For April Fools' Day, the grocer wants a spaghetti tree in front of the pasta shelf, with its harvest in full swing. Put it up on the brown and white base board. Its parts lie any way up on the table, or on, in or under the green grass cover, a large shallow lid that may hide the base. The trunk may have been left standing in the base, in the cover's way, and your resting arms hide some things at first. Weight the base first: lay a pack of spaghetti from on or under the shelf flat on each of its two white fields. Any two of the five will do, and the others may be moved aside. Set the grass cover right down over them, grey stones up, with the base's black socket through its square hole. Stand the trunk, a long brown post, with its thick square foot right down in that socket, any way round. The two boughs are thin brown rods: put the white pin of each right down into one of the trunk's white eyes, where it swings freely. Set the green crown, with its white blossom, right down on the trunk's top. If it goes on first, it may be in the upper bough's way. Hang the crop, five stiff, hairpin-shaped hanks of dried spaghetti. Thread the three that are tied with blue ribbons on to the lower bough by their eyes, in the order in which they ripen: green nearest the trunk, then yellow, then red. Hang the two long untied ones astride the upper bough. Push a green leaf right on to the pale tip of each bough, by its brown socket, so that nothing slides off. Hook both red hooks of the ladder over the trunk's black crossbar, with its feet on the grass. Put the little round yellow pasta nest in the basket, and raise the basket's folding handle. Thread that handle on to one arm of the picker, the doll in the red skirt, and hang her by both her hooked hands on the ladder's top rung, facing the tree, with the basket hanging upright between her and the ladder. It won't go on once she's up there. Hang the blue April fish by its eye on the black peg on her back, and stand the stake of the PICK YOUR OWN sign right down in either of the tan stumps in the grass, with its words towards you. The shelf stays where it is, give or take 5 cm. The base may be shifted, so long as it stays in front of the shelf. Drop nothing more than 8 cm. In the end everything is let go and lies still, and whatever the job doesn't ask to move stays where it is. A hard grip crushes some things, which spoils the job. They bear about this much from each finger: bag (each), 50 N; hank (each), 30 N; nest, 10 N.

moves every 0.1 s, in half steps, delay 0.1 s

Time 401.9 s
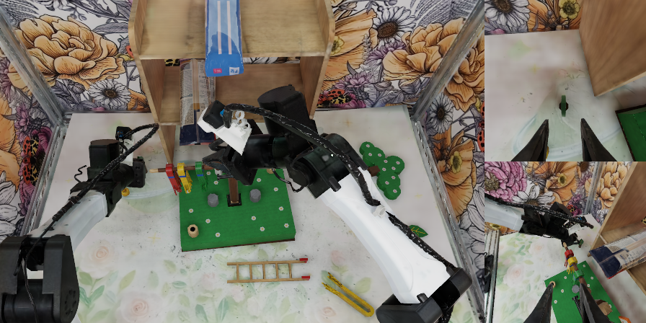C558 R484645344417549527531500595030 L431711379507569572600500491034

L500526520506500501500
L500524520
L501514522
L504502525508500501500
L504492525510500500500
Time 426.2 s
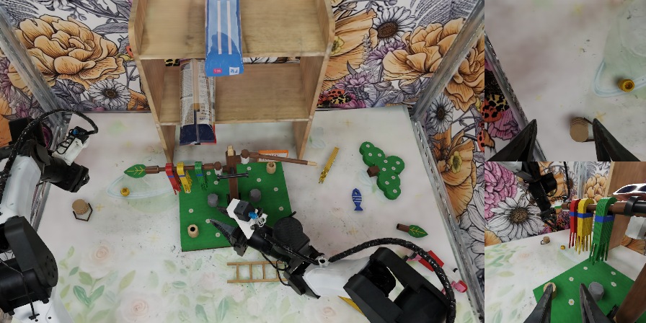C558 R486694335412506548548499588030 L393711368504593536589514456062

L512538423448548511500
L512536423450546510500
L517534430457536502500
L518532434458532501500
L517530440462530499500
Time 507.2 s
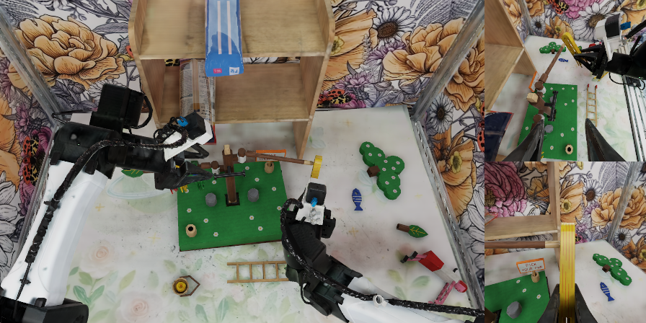C558 R540674343521510597598497479014 L486650340581557516519501402044

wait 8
R494502502
R490502503499496498500
R490502503
R491502502
R491502502
R493502500
R494502502
R494502502
R494502502
R494502502
R494502502
R494502502
R494502502
R494502502
R494502502
R501504502
R507504500500500500500
R513504500
R519506498501502502500
R524506499501504502500
R528506497
R526506498
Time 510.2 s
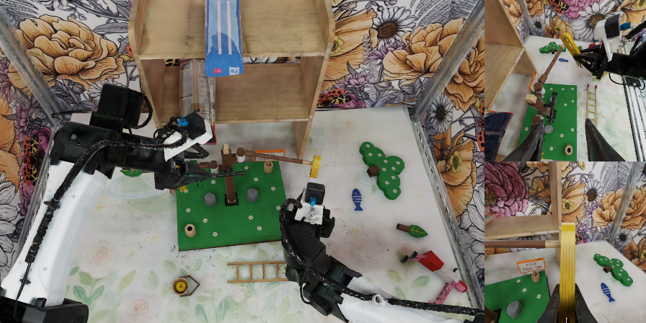C558 R540674344520510597598497480014 L486650340581557516519501402044

R526506498501506502500
R526506498501508502500
R526506498501508502500
R526506498501508502500
R524502499501508502500
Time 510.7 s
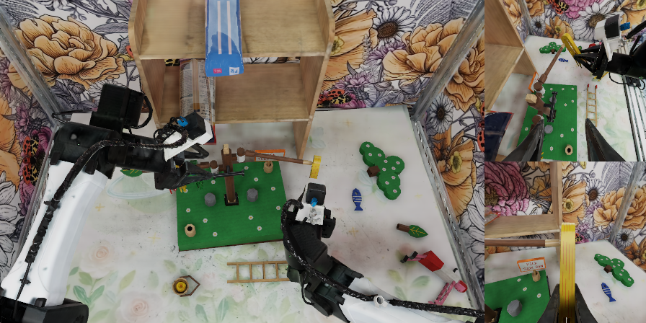C558 R540675343519511598598497481014 L486650340581557516519501402044

R524496499504510502500
R522490499504510502500
R522490499504512502500
R520488500504512502500
R520488500504512502500
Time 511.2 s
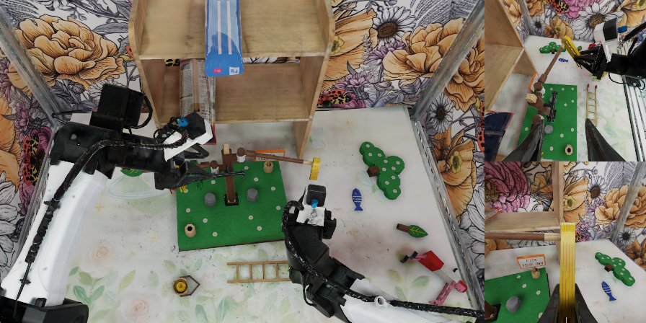C558 R540676343518511598598496483014 L486650340581557516519501402044

R519488498504510502500
R516490498504510502500
R513490498504508502500
R513492498504508502500
R512492499504508502500
R507494500501506502500
R504496499
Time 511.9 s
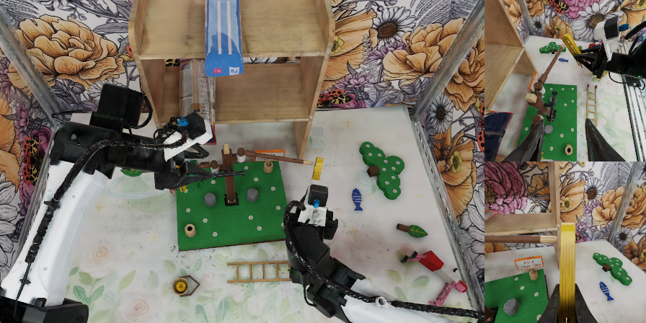C558 R541675343520510597598497480014 L486650340581557516519501402044

hold
hold
hold
hold
R496500505
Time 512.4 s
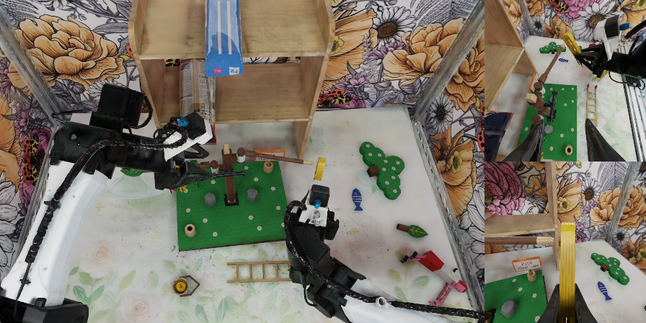C558 R542675343522510597598497479014 L486650340581557516519501402045

R496500508
R494502509
R494506512
R492510513498500497500
R492512516
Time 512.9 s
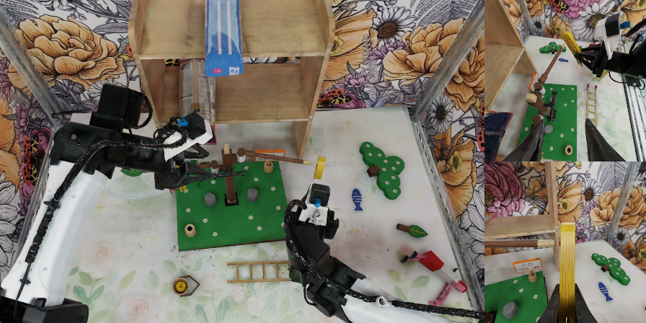C558 R542674343522510597598498478014 L486650340581557516519501402045

R492512513
R496510511
R496508508
R496508508
R496508508
R496508508
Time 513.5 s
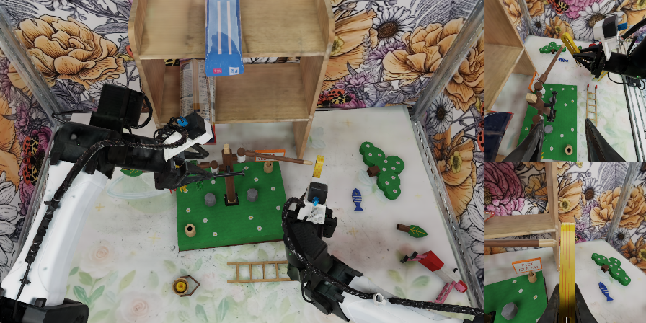C558 R542675344522510597597497478014 L486650340581557516519501402045

R495506506
R495500504
R495498504
R497498502
hold
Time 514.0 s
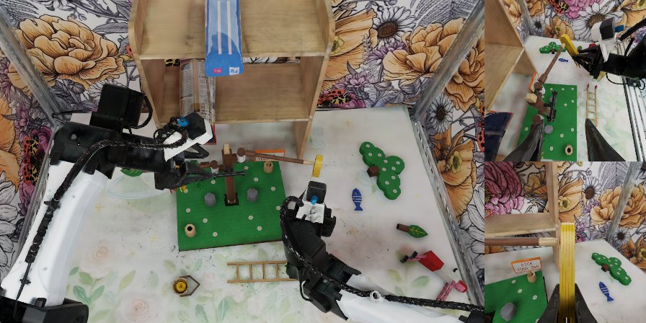C558 R541676345523511597597496478014 L486650340581557516519501402045

hold
R494502499
R490502500
R492502499
R493500498
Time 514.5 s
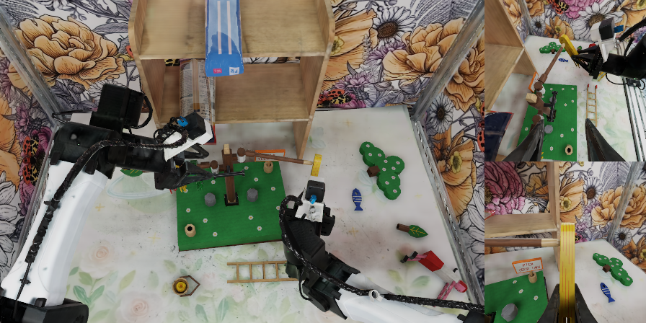C558 R541676345522511597598496478014 L486650340581557516519501402045

hold
hold
hold
hold
hold
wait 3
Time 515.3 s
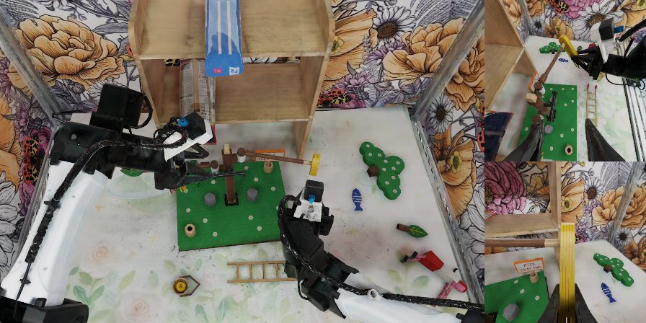C558 R540676345522511597598496479014 L486650340581557516519501402045

R504502499
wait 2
R497502500499498498500
R494504502
R494504502
R494502502
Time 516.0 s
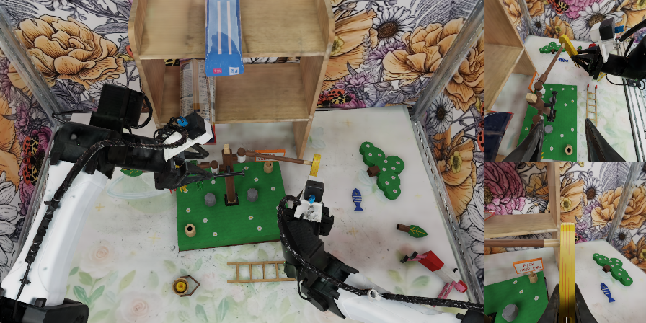C558 R540676345522510597597496478014 L486650340581557516519501402045

R496500501
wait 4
R493502500
R487500502500496500500
R488502501
R494502502
R496500501
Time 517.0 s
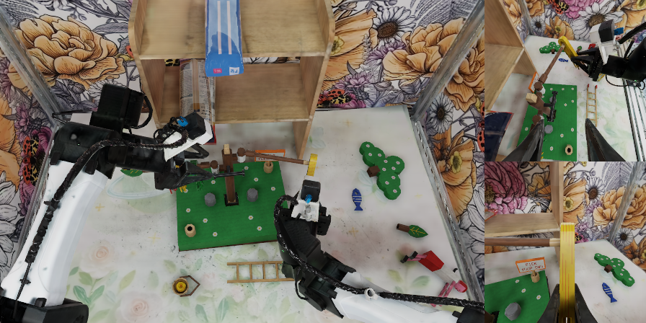C558 R539676346521511597598496479014 L486650340581557516519501402045

hold
hold
hold
hold
hold
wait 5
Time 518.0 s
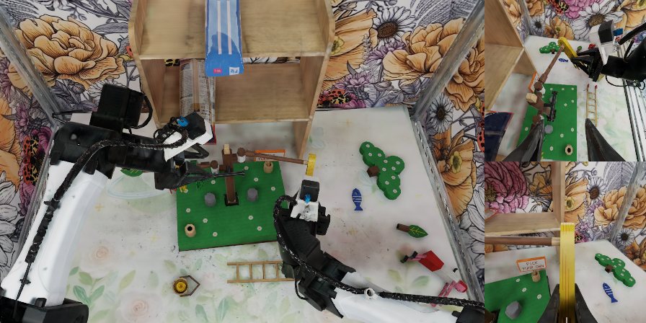C558 R538676346521511597598495480014 L486650340581557516519501402045

R485500504500502503500
R471502504500506503500
R455504506
R452508506498506501500
R454510505497506500500
R455508506497506500500
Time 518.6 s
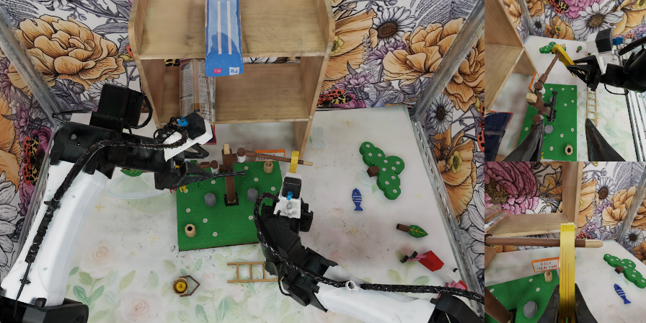C558 R528676347518511598598497482014 L486650340581557516519501402045

R455506506498506501500
R462506506498506501500
R475508504497508500500
R484508502497508500500
R488506501499508498500
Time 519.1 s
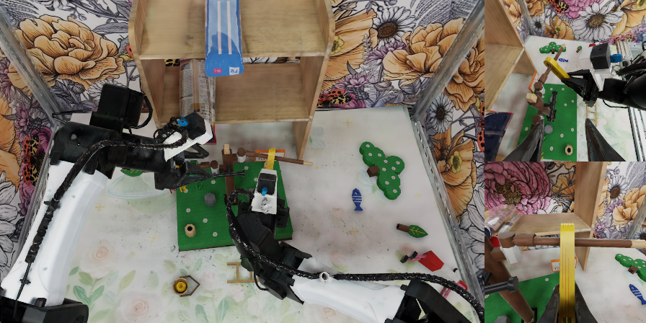C558 R516676349516511598599498484014 L486650340581557516519501402045

R490508500499508498500
R493508500498508497500
R496506501499506498500
R498504501499506498500
R497506500
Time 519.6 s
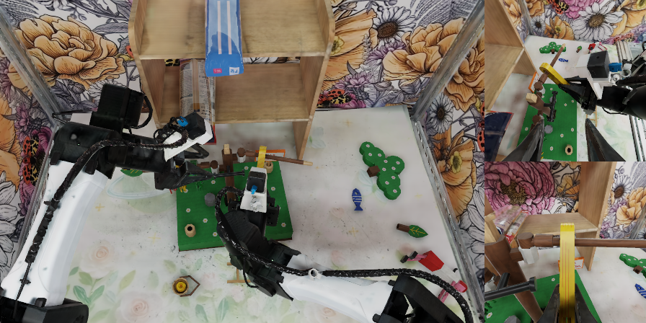C558 R512676350516511598599499484014 L486650340581557516519501402045

R496504501499504498500
R499506498
R504506499
R507506500498506497500
R509508498498506497500
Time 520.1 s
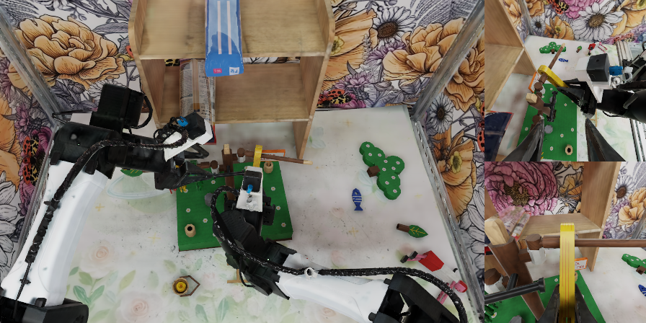C558 R510675350515511598599499485014 L486650340581557516519501402045

R509508498498506497500
R510510497498506497500
R509508498
R507504500
R504502499
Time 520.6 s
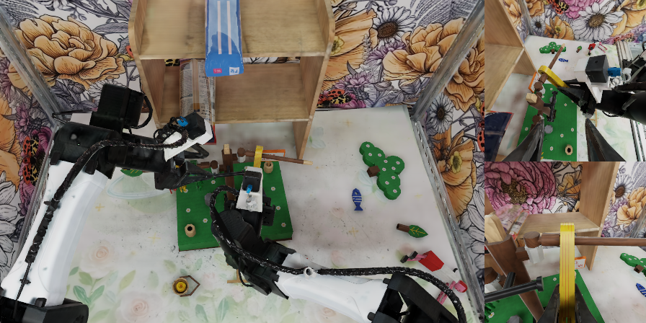C558 R510676350517512598599498483014 L486650340581557516519501402045

hold
R503500500501500502522
R500500500501500502522
R500500500501500502514
hold
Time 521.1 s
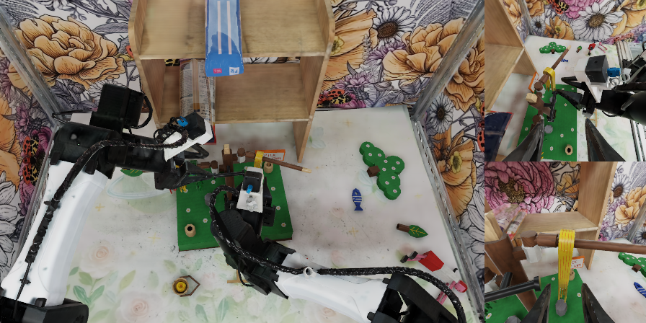C558 R511676350518512598598498482035 L486650340581557516519501402045

hold
hold
hold
hold
hold
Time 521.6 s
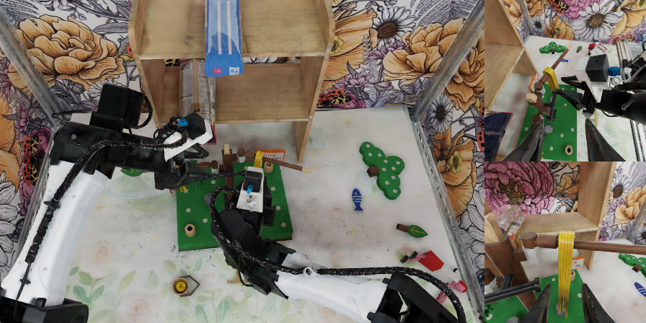C558 R511676350518512598598499482035 L486650340581557516519501402045

hold
hold
hold
R502504499
R502504499
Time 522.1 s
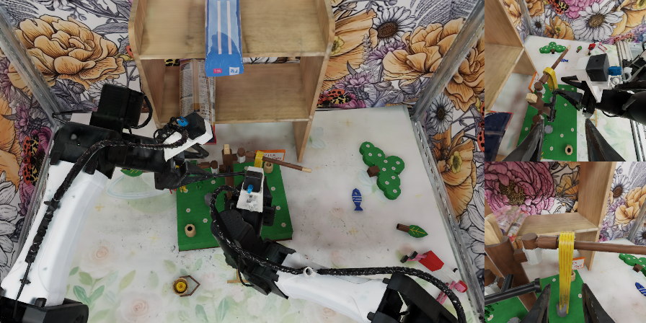C558 R511676350518511598598499482035 L486650340581557516519501402045

R502504499
hold
hold
hold
hold
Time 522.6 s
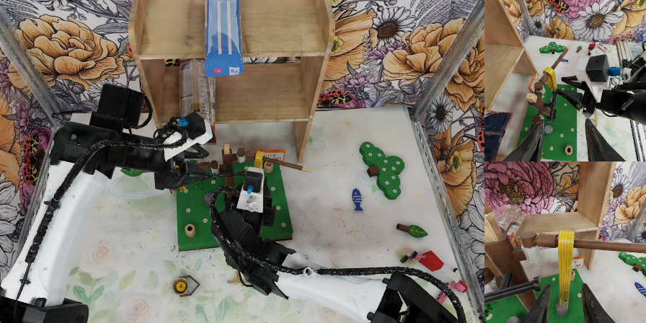C558 R511676350518512598598499482035 L486650340581557516519501402045

hold
R505504476498504497500
R512506453496508495500
R502510433492502493500
R495506426490494493500
R504504429484484495517
R518510434475478494517
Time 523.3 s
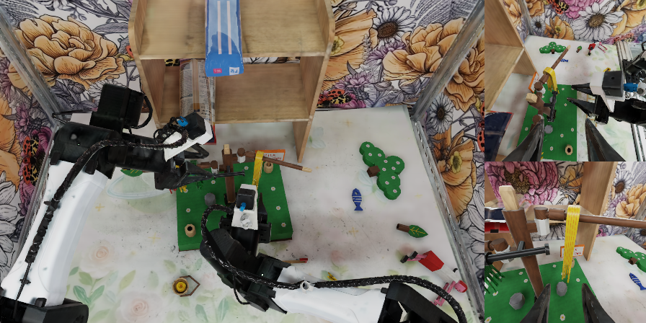C558 R508680341515515598599494485039 L486650340581557516519501402045

R544524442467474490509
R558534447462470486500
R548532461468476487500
R550536463466474485500
R550542460464472485500
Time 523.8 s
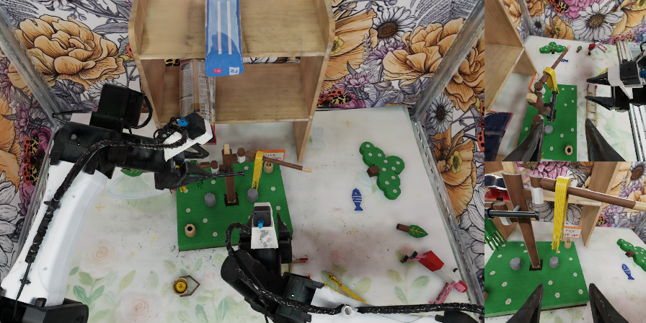C558 R515684330503530595599487501052 L486650340581557516519501402045

R545540464468474484500
R547536460466472485500
R549540456465468484500
R544538459469472486500
R548538454466470485500
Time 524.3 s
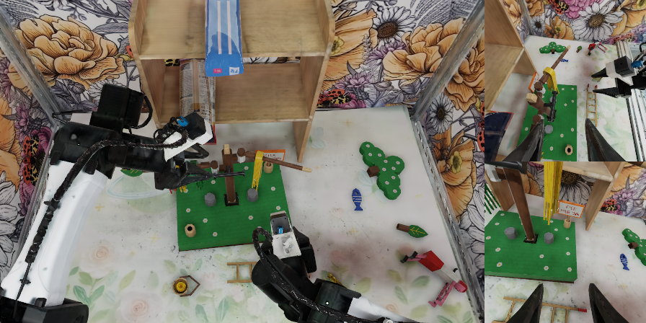C558 R525691323493547588597482518052 L486650340581557516519501402045

R547542450464466485500
R542540456468470484500
R544540449466468485500
R545544444464462485500
R540538450468468487500
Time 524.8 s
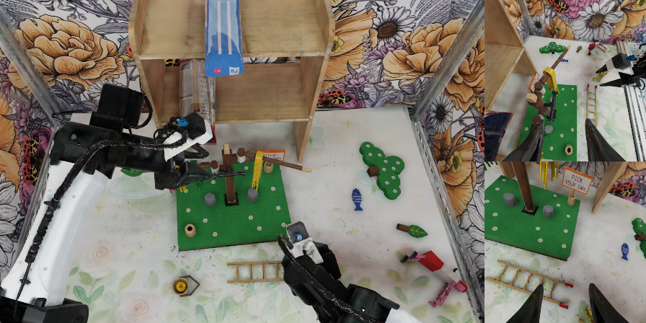C558 R535697316484562577592480535052 L486650340581557516519501402045

R544538445468464487500
R542542439465458486500
R537538450470466487500
R540536443469462488500
R540538437466456488500
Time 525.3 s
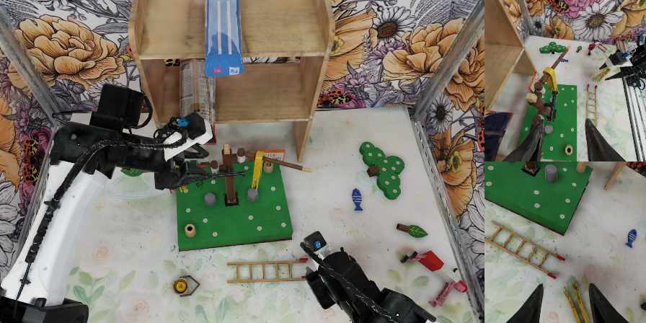C558 R545702309478575563584481551052 L486650340581557516519501402045

R557542432463454488500
R562542429462452486500
R559544428462450486500
R554544429462450486500
R531532442470458493500
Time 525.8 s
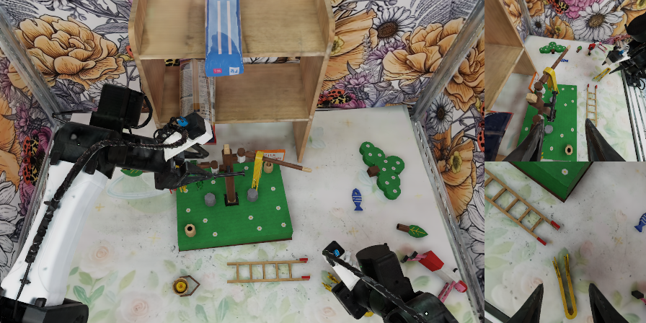C558 R559709303478586545574484566052 L486650340581557516519501402045

R525528446472464496500
R522524453474470499500
R527520460477478500500
R512514466482480503500
R505510466484480505500
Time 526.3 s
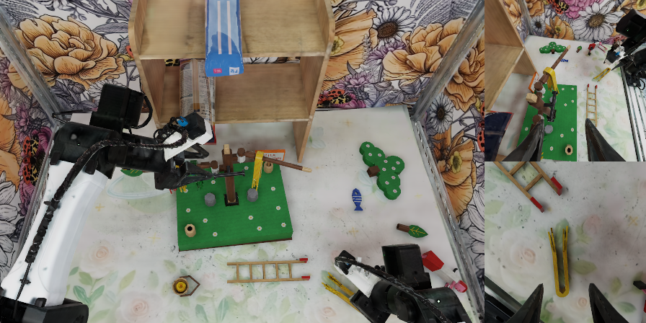C558 R569714297481593531565489575052 L486650340581557516519501402045

R503510470484484505500
R506510471484488505500
R504508472485488506500
R498502474488490507500
R498502477489492508500
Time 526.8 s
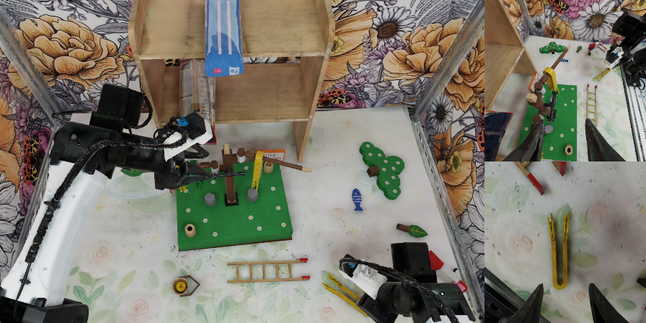C558 R573717295482595524562492578052 L486650340581557516519501402045

R496502478489496508500
R500504480488500507500
R498504481488498507500
R496502481490498507500
R493498480493496508500
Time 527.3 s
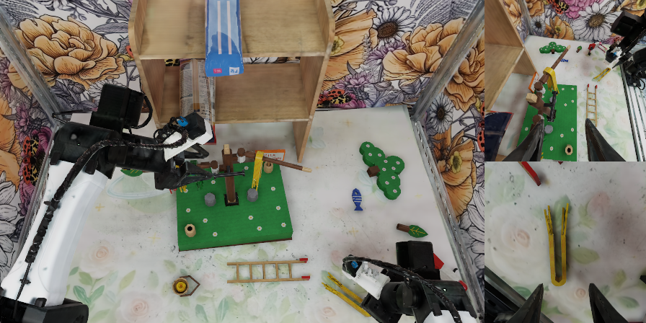C558 R575718295483596521562494578052 L486650340581557516519501402045

R490496483493496508500
R488498481493496508500
R488498481493496508500
R488496481493496508500
R488498484493498508500
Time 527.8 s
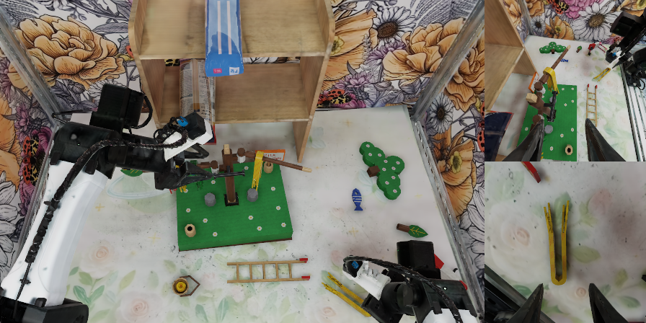C558 R575718294483596520562495578052 L486650340581557516519501402045

R492496489495498506500
R494496495
R497496500
R498496504
R499496506
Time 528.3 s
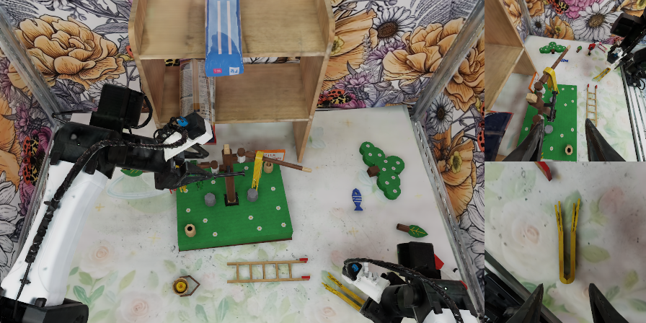C558 R573718292479596516561500579052 L486650340581557516519501402045

R501496504
R501496504
hold
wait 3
R497516520504504499500
R493530538509506498500
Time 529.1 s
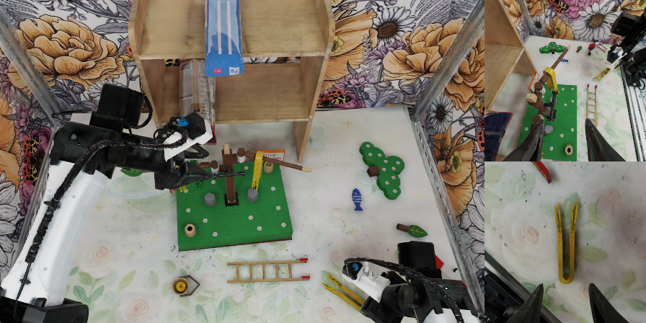C558 R573718292479596517561499579052 L486650340581557516519501402045

R495532536509506498500
R492544523502506499500
R495546514499506498500
R495542506
R498538504
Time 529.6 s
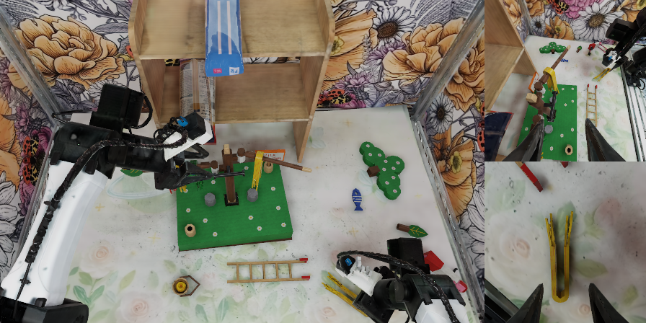C558 R571723296478596518561499579052 L486650340581557516519501402045

R498534504500504497500
R500534503
R501532494496502498500
R501528492496502498500
R500526487493502498500
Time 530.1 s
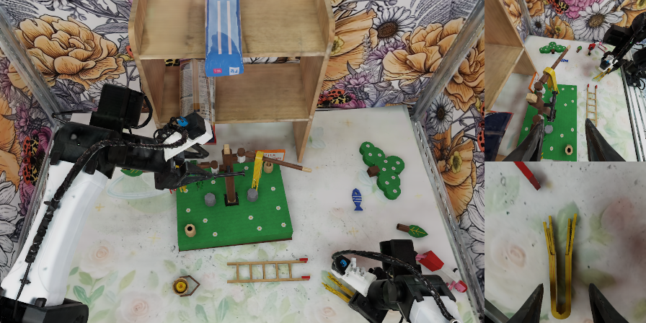C558 R570728297478596517561500579052 L486650340581557516519501402045

R501528484493500498500
R501524484493502498500
R502520486
R503516490
R503516490496502498495
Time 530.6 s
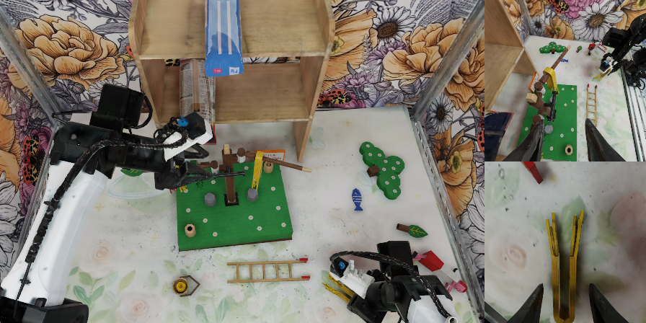C558 R570730296478596515561501579052 L486650340581557516519501402045

R503516490496502498495
R503514490496502498493
R502512493498502497493
R503506498499502498493
R503504500500502497493
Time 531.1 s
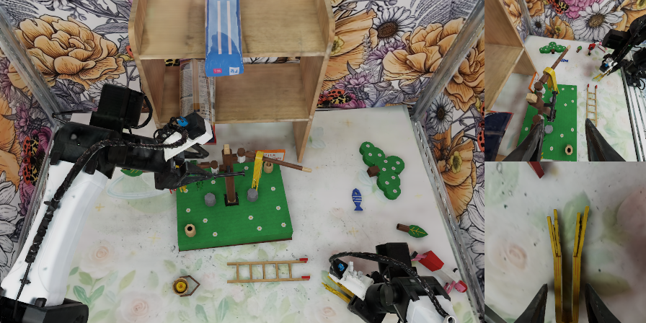C558 R570731295478597514561502579041 L486650340581557516519501402045

R503502500500502497493
R503500500499500498493
R502500499500500500494
hold
hold
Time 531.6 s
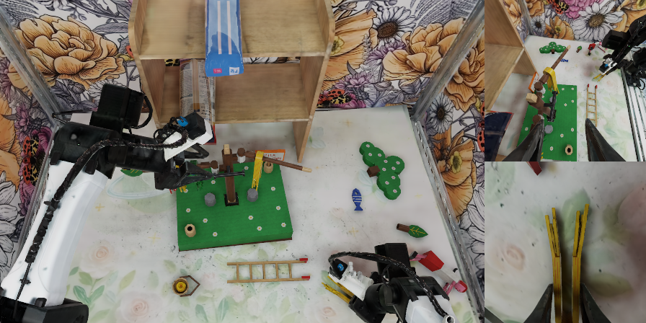C558 R570732295479597514562502579030 L486650340581557516519501402045

hold
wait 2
R500498500500498500495
R499500498500498500495
R499500498500498500493
R499500498500498500495
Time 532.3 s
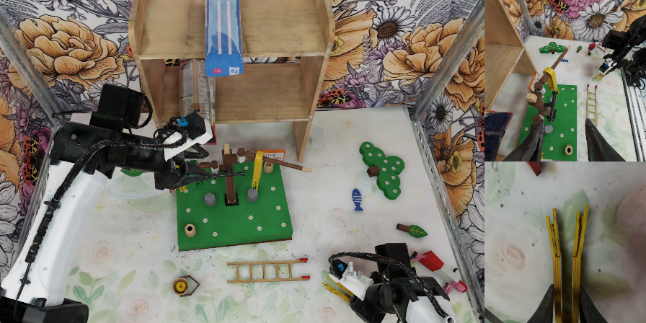C558 R570731295479597514562502579026 L486650340581557516519501402045

R500500497500500500495
R500500497500500500495
R500500497500500500506
hold
hold
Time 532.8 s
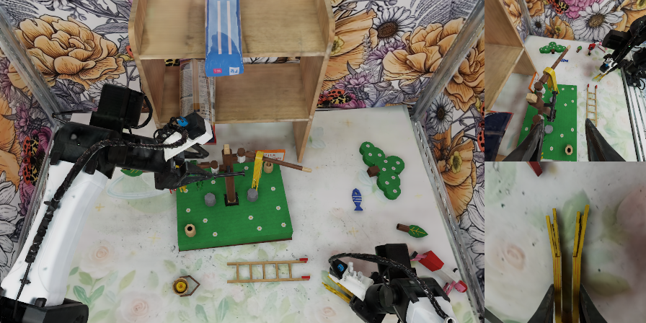C558 R570731295479597515561501579026 L486650340581557516519501402045

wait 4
R495478484490502503500
R492456469482504506500
R485432486487510512500
R480416513494516519500
R475424526493526528500
R475434534487534532500
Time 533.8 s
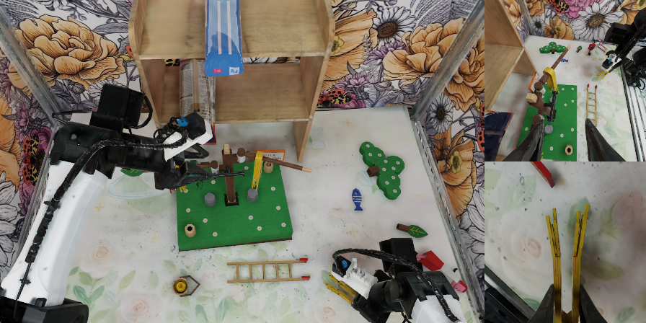C558 R569722294476596512563507577026 L486650340581557516519501402045

R474446535480538537500
R472448539478540541500
R471448542480542543500
R469444546482542543500
R469444546481542544500
